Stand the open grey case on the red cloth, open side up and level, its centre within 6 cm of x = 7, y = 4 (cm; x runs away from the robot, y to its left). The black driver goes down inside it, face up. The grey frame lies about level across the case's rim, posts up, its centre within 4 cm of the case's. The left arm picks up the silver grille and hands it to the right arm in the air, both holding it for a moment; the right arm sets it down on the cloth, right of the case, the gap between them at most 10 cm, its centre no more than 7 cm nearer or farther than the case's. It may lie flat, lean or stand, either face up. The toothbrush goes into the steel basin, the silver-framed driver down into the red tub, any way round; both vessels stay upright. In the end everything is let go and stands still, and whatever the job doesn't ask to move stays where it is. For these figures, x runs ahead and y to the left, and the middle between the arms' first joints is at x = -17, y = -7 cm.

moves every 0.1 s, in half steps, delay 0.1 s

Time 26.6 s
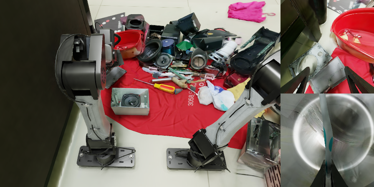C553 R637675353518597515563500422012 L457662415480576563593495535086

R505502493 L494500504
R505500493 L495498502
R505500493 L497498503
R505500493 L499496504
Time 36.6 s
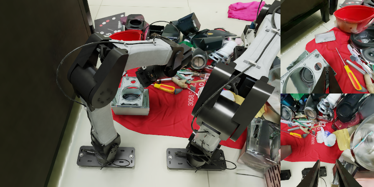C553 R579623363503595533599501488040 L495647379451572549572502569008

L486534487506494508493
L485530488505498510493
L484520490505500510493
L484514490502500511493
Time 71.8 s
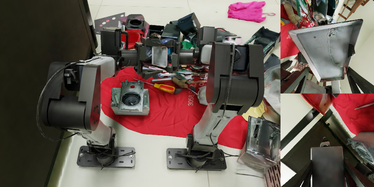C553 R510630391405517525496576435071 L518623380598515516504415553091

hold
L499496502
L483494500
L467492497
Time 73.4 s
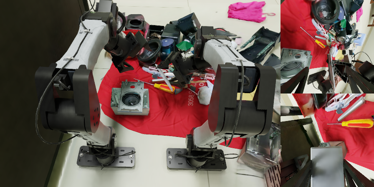C553 R517641374433570526560571464071 L497625381555578529573438529091

R560570481547486402490 L394462482528532595500
R560566485548488400490 L399460480523532586500
R561554489546492404490 L410460484519528574500
R563546496545498408490 L421462485516526565500
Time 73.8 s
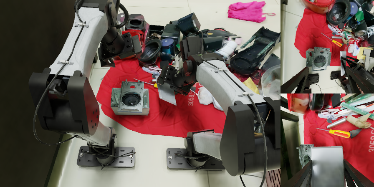C553 R520650370464583542590543490071 L484621374524593527596472510091

R561540502539504418490 L435466492516518550500
R558540503533508429490 L446470496513514541500
R551556505522510450490 L462474499512508527500
R545574505511510468490 L473478505512504519500
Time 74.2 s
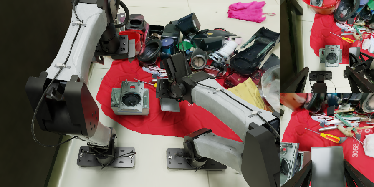C553 R524656369491580559599512500071 L477619371507596527600493499091

R534586499503508478490 L481480506511500512500
R525592494497504484490 L483482505511500510500
R520580492496502486490 L485482505510498508500
R518566489494502487490 L485482505510498508500
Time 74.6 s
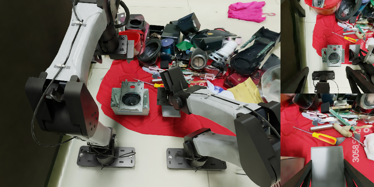C553 R527668371498577563600505497071 L476618371504596528600496497091

R518548491497502490490 L487482506510498508500
R515542493497502490490 L487482506510498508500
R515532493497502490490 L487482506510498508500
R515522493497502490490 L485482505510498508500
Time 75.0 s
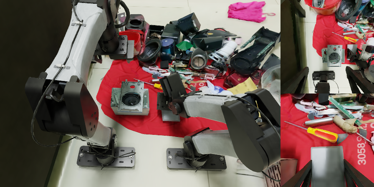C553 R527674370499578563600504497071 L476618371504596528600497497091

R515514495499502491490 L485482505510498508500
R513512494499500491490 L490484505509498505500
R513512494499500491490 L490486505507498505500
R513512494498500493490 L492486506507498505500
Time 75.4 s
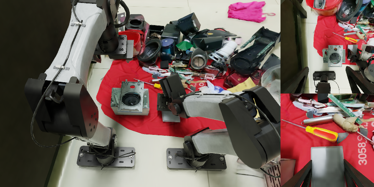C553 R527675370499578562600503497071 L475618371503596529600498497091

R513512494498502493490 L492488506507498505500
R513512494498502493490 L492488504507498505500
R513512494498502493490 L492488504507498505500
R513512494498502493490 L492488504506498502500
R513512494498502493490 L492490504506498502500
R510508495498500493490 L492488504506498502500
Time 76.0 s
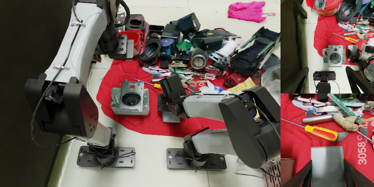C553 R528676370500578562600502497071 L475618372502596529600499497091

R507504498 L492488504506498502500
R504502499 L492488504506498502500
R504502499 L492490504506498502500
R504502499 L492490504506498502500
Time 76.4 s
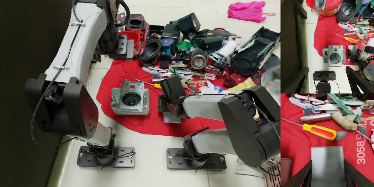C553 R529676369501579562600501497071 L475617372502595530600499497091

L492490504506498502500
L492492504506498502500
L494492504506498502500
L495492502
L494492504
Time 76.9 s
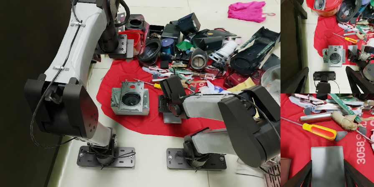C553 R529676369501579562600500498071 L475617372502595530600499497091

L492492504
L492492504
L494492504
L494492504
L494492504
L494492504
R500500500500502500523 L494492504
R500500500500502500523 L492492504
R499500502500502500516 L492492504
